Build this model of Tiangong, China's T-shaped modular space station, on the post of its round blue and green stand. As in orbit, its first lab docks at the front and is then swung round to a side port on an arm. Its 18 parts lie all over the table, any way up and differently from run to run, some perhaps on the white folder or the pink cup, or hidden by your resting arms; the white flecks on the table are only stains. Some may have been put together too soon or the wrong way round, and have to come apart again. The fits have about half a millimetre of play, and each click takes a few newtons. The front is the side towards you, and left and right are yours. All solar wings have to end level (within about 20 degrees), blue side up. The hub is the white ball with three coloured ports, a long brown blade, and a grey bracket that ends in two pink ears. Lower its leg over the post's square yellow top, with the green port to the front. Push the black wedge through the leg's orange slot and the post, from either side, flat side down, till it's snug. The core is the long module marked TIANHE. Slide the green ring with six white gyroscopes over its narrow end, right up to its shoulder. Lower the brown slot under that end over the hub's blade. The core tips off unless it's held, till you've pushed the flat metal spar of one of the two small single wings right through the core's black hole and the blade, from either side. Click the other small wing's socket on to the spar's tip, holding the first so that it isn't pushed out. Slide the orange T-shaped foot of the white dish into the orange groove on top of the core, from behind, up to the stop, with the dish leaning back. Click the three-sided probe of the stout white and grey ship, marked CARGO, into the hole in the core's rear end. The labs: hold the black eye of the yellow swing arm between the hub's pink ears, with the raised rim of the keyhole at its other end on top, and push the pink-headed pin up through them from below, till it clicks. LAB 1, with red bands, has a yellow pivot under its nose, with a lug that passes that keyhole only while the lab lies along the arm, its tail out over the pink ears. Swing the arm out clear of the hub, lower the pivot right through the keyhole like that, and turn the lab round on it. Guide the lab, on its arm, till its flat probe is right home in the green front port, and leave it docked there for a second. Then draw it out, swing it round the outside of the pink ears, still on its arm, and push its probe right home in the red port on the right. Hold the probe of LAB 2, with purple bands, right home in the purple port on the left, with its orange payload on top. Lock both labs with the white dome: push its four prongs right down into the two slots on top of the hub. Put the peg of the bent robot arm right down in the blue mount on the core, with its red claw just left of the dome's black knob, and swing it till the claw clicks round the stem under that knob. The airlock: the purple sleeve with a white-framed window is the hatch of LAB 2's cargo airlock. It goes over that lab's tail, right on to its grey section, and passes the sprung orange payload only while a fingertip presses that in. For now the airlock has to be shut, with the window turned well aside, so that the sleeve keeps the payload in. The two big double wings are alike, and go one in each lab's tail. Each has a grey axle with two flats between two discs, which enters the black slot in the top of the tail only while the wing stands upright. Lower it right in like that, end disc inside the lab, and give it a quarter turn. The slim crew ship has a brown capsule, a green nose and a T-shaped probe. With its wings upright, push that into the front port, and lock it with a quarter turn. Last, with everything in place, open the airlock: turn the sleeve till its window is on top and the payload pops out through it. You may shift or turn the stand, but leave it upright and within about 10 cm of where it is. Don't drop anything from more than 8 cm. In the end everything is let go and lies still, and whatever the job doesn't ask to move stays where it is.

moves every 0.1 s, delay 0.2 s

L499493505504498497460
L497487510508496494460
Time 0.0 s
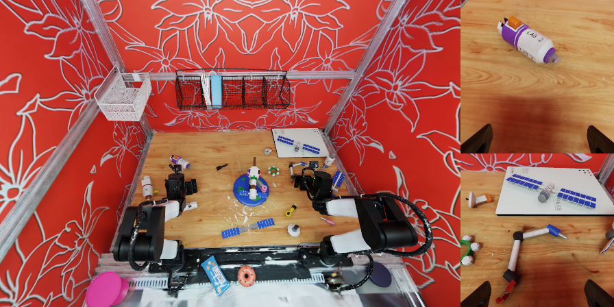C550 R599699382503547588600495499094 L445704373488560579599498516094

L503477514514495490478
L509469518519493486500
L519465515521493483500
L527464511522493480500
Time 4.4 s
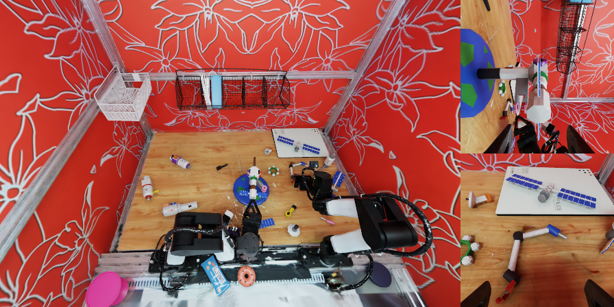C550 R599699382503547588600495499094 L527679334513500599501400499054

L504500499
L504500499
L502501499
hold
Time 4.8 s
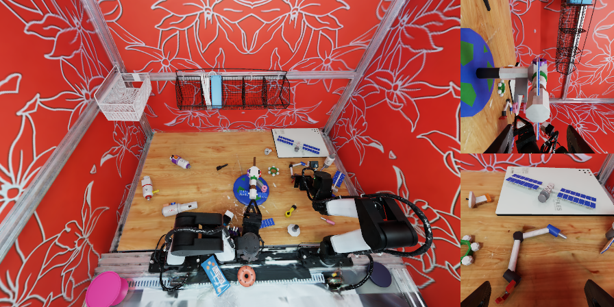C550 R599699382503547588600495499094 L527679334512499599500400499054

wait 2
L501501508
L502500516
L503500522500499500500
L504499526
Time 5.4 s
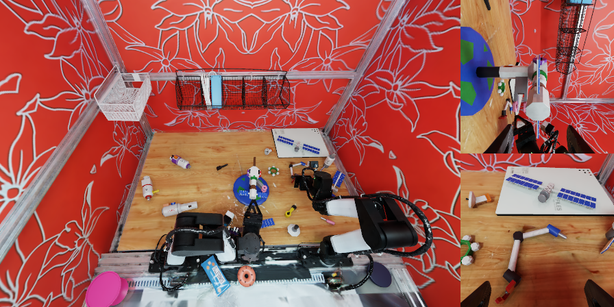C550 R599699382503547588600495499094 L528679334512499599500400499054

L504500520
L505501516
L505501514
L505500514
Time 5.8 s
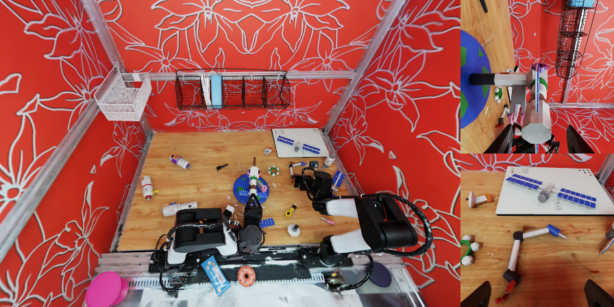C550 R599699382503547588600495499094 L528679340510499600500400499054

L504500511
L503500510
L503500511
L502500513
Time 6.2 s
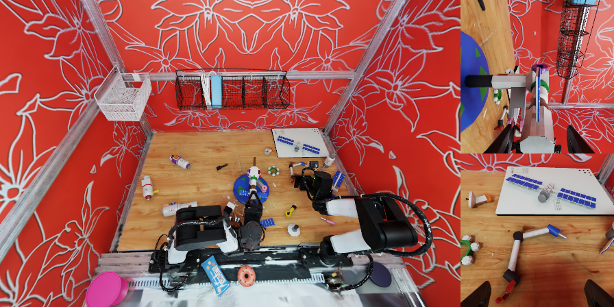C550 R599699382503547588600495499094 L529679343510500599500400500054

L503500513
L503500509
L502500506
L501499504
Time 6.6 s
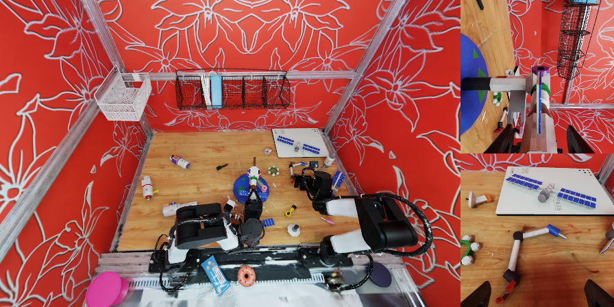C550 R599699382503547588600495499094 L529679346510500599501400500054

L501499504
L501499504
L500499504
L500499504
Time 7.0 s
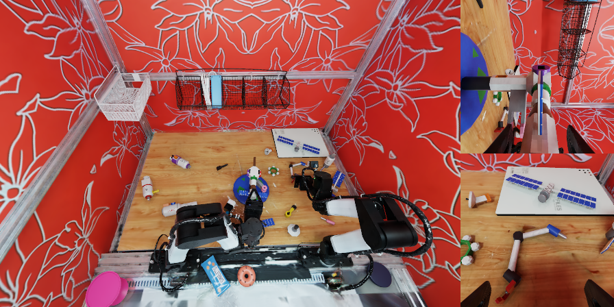C550 R599699382503547588600495499094 L529679346511500599501400500054

L500499502
hold
hold
hold
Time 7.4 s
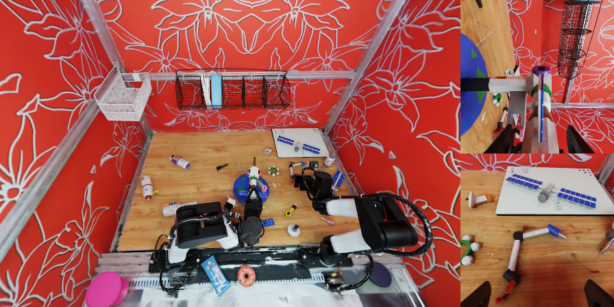C550 R599699382503547588600495499094 L529679347511500599501400500054

L500499500500500500460
L500499500500500500460
L500499500500500500465
L500499500500500500473
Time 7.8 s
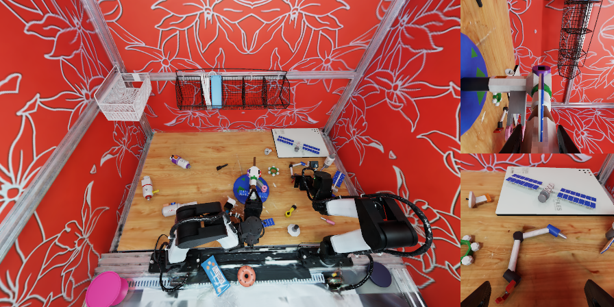C550 R599699382503547588600495499094 L529679347512500599500400500031

L500499500500500500473
L500499500500500500473
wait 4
L500499502499501501490
L500498503498503502490
L499499503499502510490
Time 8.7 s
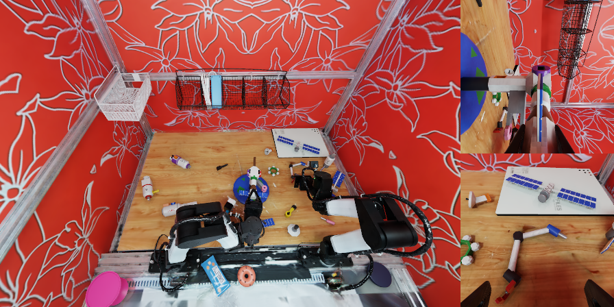C550 R599699382503547588600495499094 L529679347512500599500400500028

L499500502501501516490
L500500500502501522490
L501500499503502525490
L501500499503501528490
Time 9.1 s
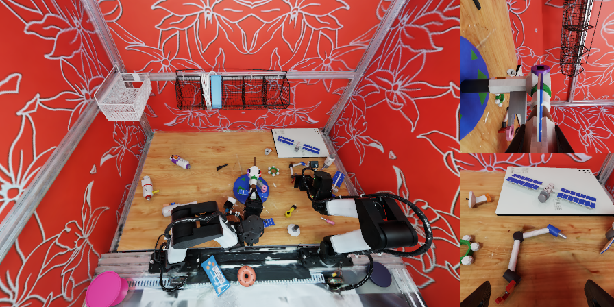C550 R599699382503547588600495499094 L529679348513502599508400501028

L501501499504501529490
L501501499504501530490
L501501499504501530490
L501501499504501530490
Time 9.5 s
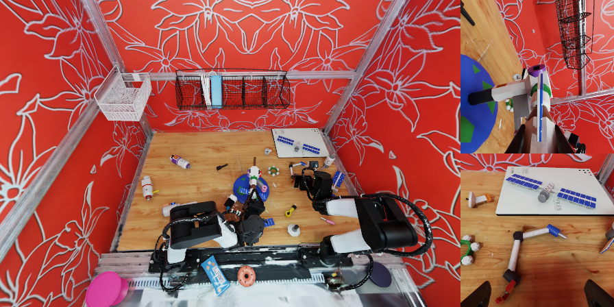C550 R599699382503547588600495499094 L529679348512503599530405499028

L501501499504501531490
L501501499504500531490
L501501499504500531490
L501501499504500531490
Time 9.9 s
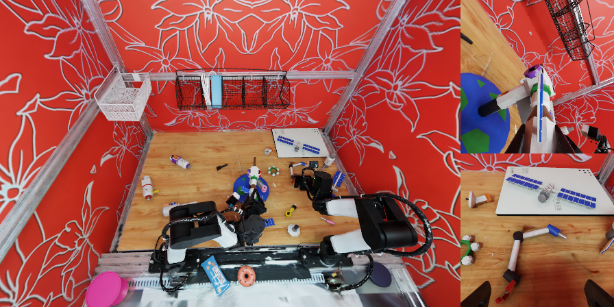C550 R599699382503547588600495499094 L529679348512503599553415496028

L501501499504500531490
L501501499504500532490
L501501499504501532490
L501502499504501531490
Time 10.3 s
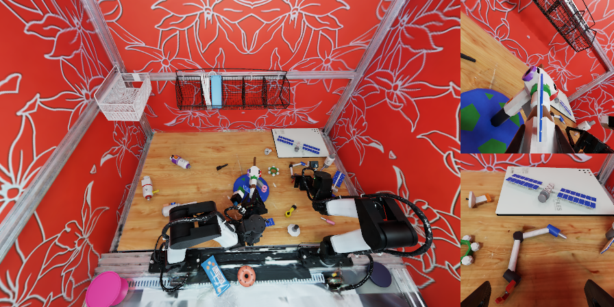C550 R599699382503547588600495499094 L529679348511503599573432494028

L501501499504501531490
L501502499504500531490
L501502499504500531490
L501502499504500531490
